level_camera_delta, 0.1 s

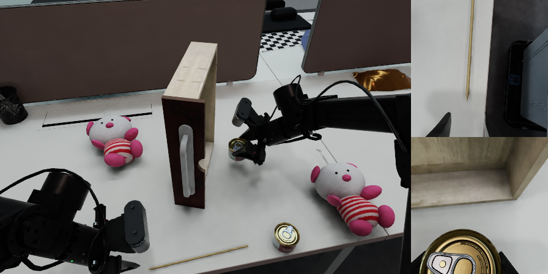R 89 526 516, -71 67 21, 29 0 96, 53. L -134 515 215, 57 81 15, 24 0 -97, 25. Camera 598, 0 69 73, 100 0 0

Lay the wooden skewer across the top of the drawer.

R500500500500500500459 L501501501500500500501
